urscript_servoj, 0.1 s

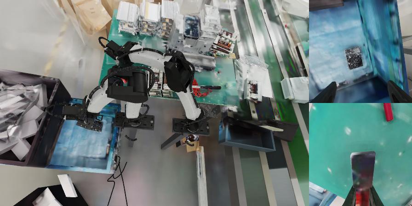R joints 61 129 106 -59 3 26, 239 249 49, 12 10 -99, 57 -82 -1, 18. L joints 99 88 30 -20 15 21, 7 399 -22, 23 24 -94, 95 -26 16, 80. Camera -263 169 875, 40 -12 -91, 6 -99 16
servoj([1.0568, 2.2471, 1.8497, -1.0270, 0.0584, 0.4518]) # right
rq_move(205) # right
servoj([1.7214, 1.5321, 0.5169, -0.3425, 0.2680, 0.3675]) # left
rq_move(39) # left

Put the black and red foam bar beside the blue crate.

servoj([1.0617, 2.2986, 1.8108, -0.9486, 0.0760, 0.4675]) # right
rq_move(218) # right
rq_move(37) # left
